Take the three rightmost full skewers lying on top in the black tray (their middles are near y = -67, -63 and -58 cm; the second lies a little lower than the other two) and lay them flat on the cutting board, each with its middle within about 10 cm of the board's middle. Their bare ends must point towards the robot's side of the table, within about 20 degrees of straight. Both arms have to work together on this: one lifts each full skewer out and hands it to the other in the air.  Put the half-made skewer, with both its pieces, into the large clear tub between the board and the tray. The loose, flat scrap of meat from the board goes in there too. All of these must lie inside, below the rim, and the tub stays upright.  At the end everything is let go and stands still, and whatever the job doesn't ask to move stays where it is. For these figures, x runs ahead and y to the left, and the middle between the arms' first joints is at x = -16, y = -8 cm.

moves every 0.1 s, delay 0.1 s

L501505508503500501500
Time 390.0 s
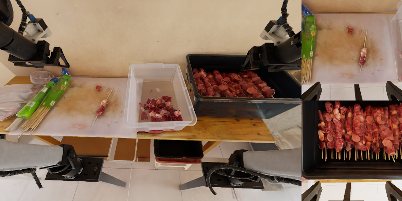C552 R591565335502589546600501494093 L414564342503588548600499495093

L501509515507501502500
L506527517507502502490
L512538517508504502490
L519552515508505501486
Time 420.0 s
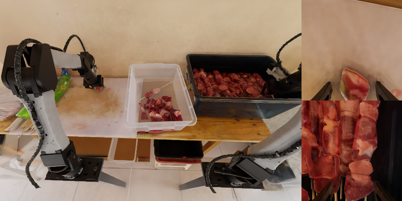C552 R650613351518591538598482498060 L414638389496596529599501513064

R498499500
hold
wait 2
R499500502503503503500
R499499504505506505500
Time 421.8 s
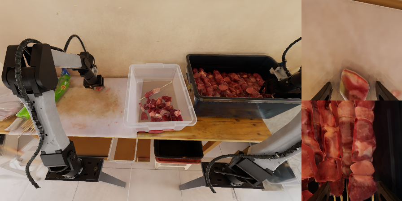C552 R649613352514589544599490487069 L414638389496596529599501513064

R503508499
R502507499
R502506499
R501506499
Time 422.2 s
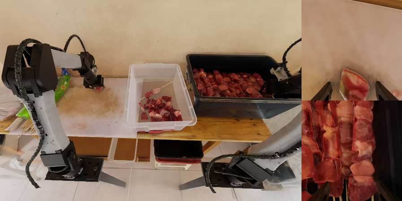C552 R649614352514588544599491486069 L414638389496596529599501513064

R501506499
R500505500
R499504500
R499502500
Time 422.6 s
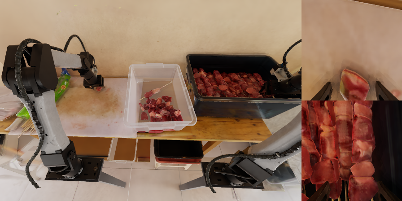C552 R650615352514589544599491486069 L414638389496596529599501513064

hold
hold
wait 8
L500500499
R499500500499500500460 L500500499500500500460
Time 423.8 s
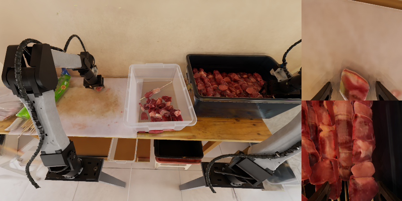C552 R650615352514589544599491486069 L414638389496596529599501513064

R499500500499500500460 L500500499500500500460
R495502500500499502460 L499500499500500500460
R491502501500498503461 L499500499500500500467
R492502501500498503462 L500500499500500500467
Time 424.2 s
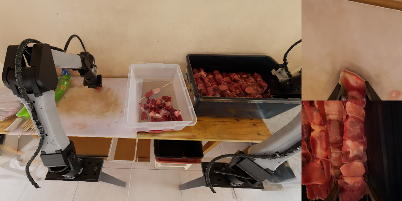C552 R652614351518589543598488484038 L414638389496596529599500513033

R492502501500498503462 L499500499500500500467
R492502501500498503490 L500500499
R492502501500498503490
R492502501500498503490
R492502501500498503490
R492502501500498503490
R492502501500498503490
R492502501500498503490
R492502501500498503490
R492502501500498503490
R490498499499498504490 L500493492497499500490
R488494497498498505490 L500486486494498499490
R489485498499498505490 L508469480493497500490
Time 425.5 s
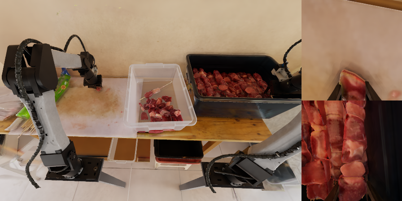C552 R652614351517589542598488484038 L414638389496596529599500513033

R491477499499498504490 L515451476493497500490
R494473501501498502490 L527428476497497500490
R498470503503498500490 L535408482502497501490
R500473505505498499490 L540398487507496502490
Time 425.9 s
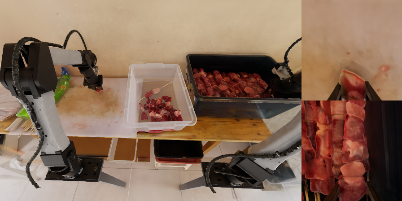C552 R650612350514591539598492485038 L420631381496598518599501514033

R502475506505498498490 L541400485508495502490
R502478506506499498490 L547415479508494502490
R503480506506499498490 L552428474507493501490
R503481506506499497490 L560444468506493501490
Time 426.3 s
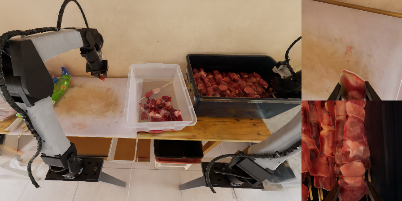C552 R649610350513592538599492485038 L439605377495597525599501514033

R504480506506499497490 L564454466507493500490
R504481506506499497490 L565465463506493501490
R504482506506499497490 L564470462506493500490
R504484506506499497490 L564472464507493500490
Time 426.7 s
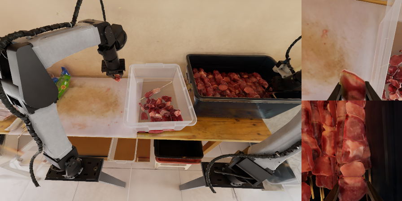C552 R649610350512592539599493486038 L461600366494597525599503513033

R505486505505499496490 L564475465507493500490
R506489504504500496490 L569479471508493498490
R507491503503500496490 L574486477508493497490
R510493502502501495490 L576502482509495495490
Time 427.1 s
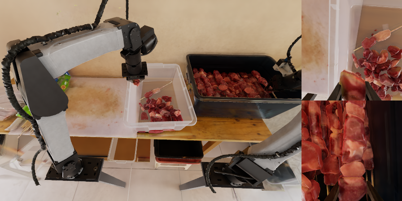C552 R647608351509591541599496487038 L487596354496596529599501511033

R511494502501502495490 L577513485510497493490
R512495501501502495490 L550534488507497495490
R511496501501502495490 L529548494505496497490
R510497501500502496490 L510549499504496499490
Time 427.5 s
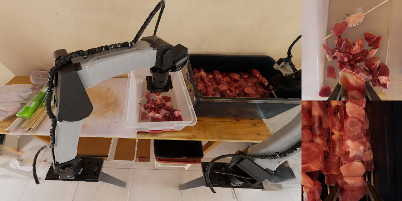C552 R647607352510590543599495488038 L509607344498595531600500509033

R507498501500502497490 L503542506505496499490
R504499500 L507528509506497497490
R502501499 L507519511506497496490
L506513510506498497490
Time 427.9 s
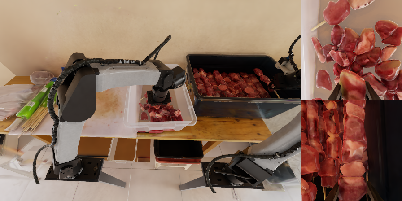C552 R649606352513589543599492487038 L507624342494596529599503511033

L502512507505499499490
R499502499 L501506506504499500490
R499502499 L502499506504499499490
R499501499 L503493507504499499490
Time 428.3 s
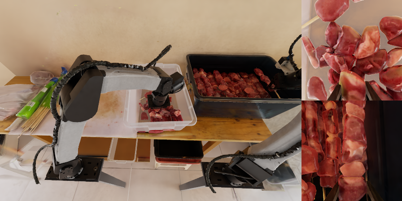C552 R650606352514589543599491487038 L507630342494595529599503512033

R499502499 L502491507504499499490
R499502500 L501491506504499499490
R499502500 L501491506504499499490
R499501499 L501492505504499499490
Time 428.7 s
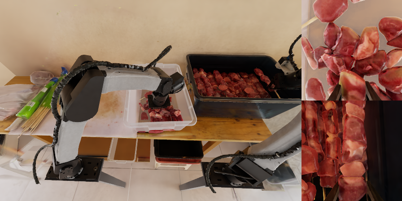C552 R650606352514589543599491486038 L508630343494595530599503512033

R499501499 L501492504503499499490
R499501499 L502493503
L502493502
R499501500 L502493501
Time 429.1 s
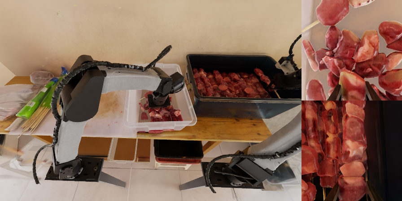C552 R650606352514589543599491486038 L507630344493594532599503513033

R499501500 L503494501
R499501499 L502494501
R499501500 L502494501
L501495500
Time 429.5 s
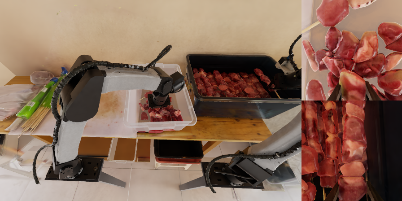C552 R650606352514589543599491486038 L508629344493594532599503513033

L501496500
L501496500
L501497500
hold
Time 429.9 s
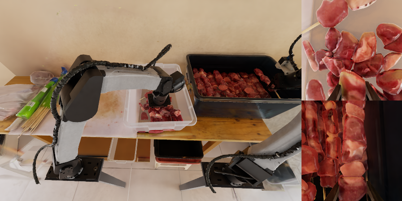C552 R650606352514589543599492486038 L508628344494594533599502513033

hold
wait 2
R497502497499499501490 L497501498499500501522
R495504495497499502490 L495501496498500503522
R492496493496500504490 L494494495498500503520
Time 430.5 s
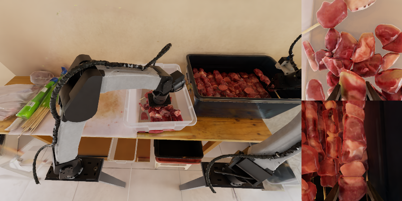C552 R649606351513590542599492486038 L508628344494594533599502513053

R491487492496500505490 L493487494497500503500
R486466498500499503490 L497471498499499499500
R482449505504498501490 L501457502501497495500
R458449506506496502490 L498442506503494489500
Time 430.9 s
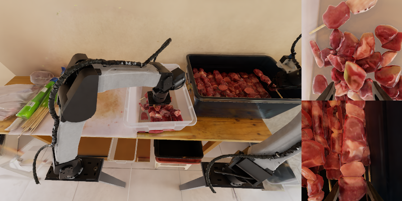C552 R647602350510591540599495486038 L508622344494594533599502513054

R435452505507493504490 L492433507505492485500
R421462501507492503490 L486430510505490482500
R421474496505492502490 L485429517505489480500
R423489487504494498490 L485432522505488479508
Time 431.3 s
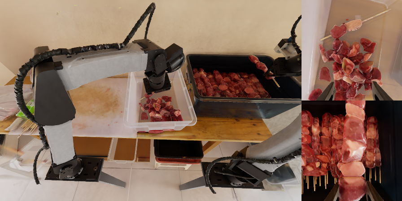C552 R629585353507587549600495494038 L507599347508591541597483519054

R424497483503496493490 L485437523505489480508
R426502478504497489490 L486448520504490483508
R431499479506499486490 L489456519504492485500
R437498481509501484490 L493470515502495488500
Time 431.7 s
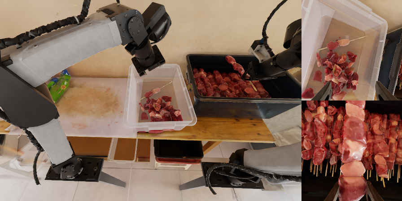C552 R598584345504586551599491506038 L502576355521584551588461528064

R440499483509502484490 L496480512501496491500
R439499485510502484490 L499492507499498495500
R440498487511502485490 L501498504499500497500
R438498488512502485490 L502503503
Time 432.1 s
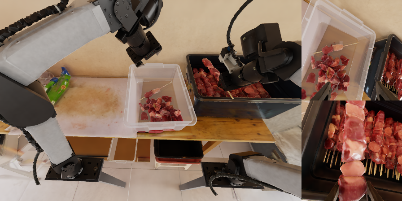C552 R570584337507581558596478519038 L500568358525580555583453531065

R438498487513502485490 L502505503
R437499487512500485490 L502505503
R435499488512499484490 L502505503
R440493492513499486490 L502505503
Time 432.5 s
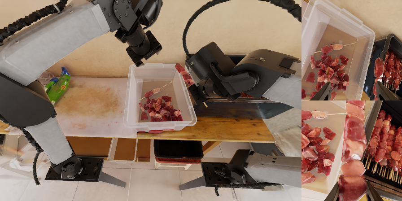C552 R542587329507577563588465533038 L500567358526580554582452531065

R443489495514499489490 L502505503
R461488500513501492490 L502505502
R474489503512502493490 L502505502
R492489507511504494490 L502504502
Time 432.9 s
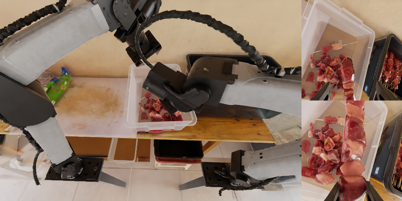C552 R521587324507574567581457539038 L500568358527580553582452531065

R501489508510504494490 L501503502
R506490509509504495490 L501503501
R506491509508504495490 L501503501
R505491509508504495490 L501503501
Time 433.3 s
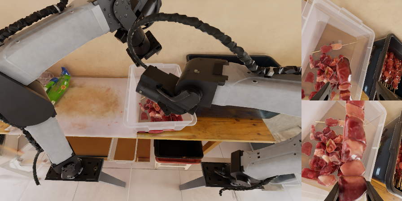C552 R519587324508572569581455537038 L500568358527580553582452531065

R504491509508503495490
R504492508507503496490
R503494506506502497490
R503496504504501498490
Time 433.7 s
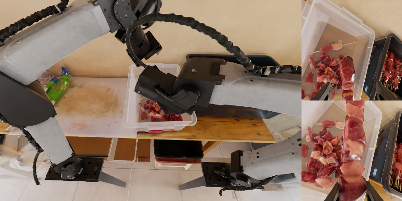C552 R520586326512569572581451534038 L500568358527580553582452531065

R502497503503501498490
R501499502
hold
hold
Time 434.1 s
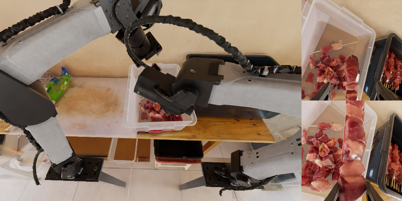C552 R520585327514566573580449531038 L500569358527580553582452531065

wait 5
L506503503500501498500
L513507506500503496500
L516520510498504496500
L517532512496504497500
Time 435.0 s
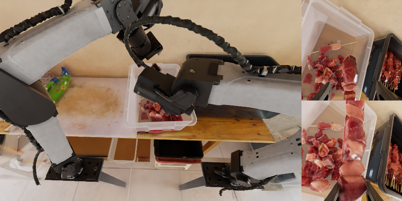C552 R520585327514566574580449531038 L503570360530579553581450529065

L515537512496503499500
L514534510497502499500
L512526507498502499500
L509521505498502499500
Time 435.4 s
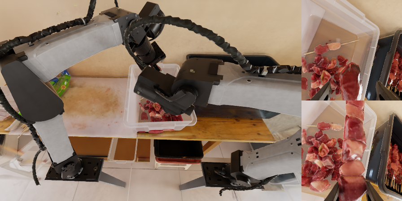C552 R520585327514566574580449531038 L506581363529582549582452530065

L506514503
L503510501
L502506500
L501505499
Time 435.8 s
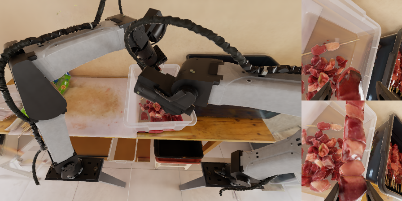C552 R520585327514566574580449531038 L508583364530582549582452530065

L500505499
L500505499
L500504499
hold
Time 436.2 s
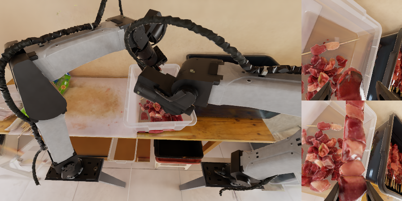C552 R520585327514566574580449531038 L508584363531582548582452530065

hold
hold
hold
hold
L500500500500500500460
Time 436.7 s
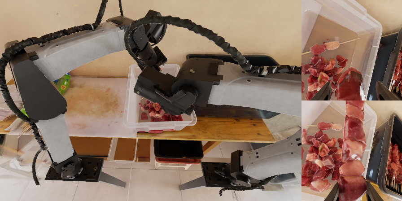C552 R520585326514567573580449532038 L508584363531582548582452530065

L500500500500500500460
L500500500500500500460
L499500500500499500473
L499500500500499500475
